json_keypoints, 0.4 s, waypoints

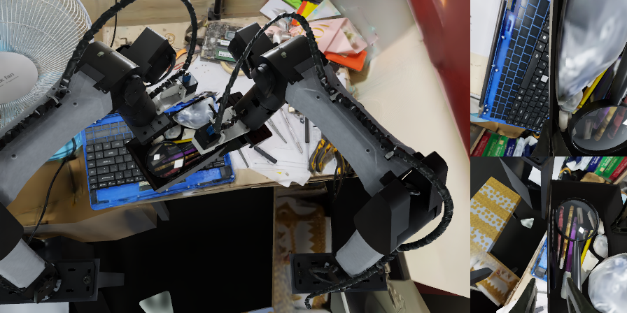R 233 -44 197, -29 51 -81, 82 57 7, 32. L 281 82 156, 3 -16 -99, -82 -57 7, 2. Camera -5 -8 875, 30 -9 -95, -3 -100 9
{"right": {"points": [268.1, -104.7, 294.1, 212.0, -58.4, 195.2, 254.4, -28.6, 198.8]}, "left": {"points": [277.1, 101.0, 273.9, 271.7, 75.3, 156.3, 289.8, 88.0, 154.7]}}

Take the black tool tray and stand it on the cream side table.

{"right": {"points": [246.9, -78.1, 250.5, 194.6, -33.3, 149.0, 236.1, -4.2, 153.2]}, "left": {"points": [276.7, 101.3, 272.5, 271.8, 76.5, 154.7, 288.1, 88.0, 153.4]}}
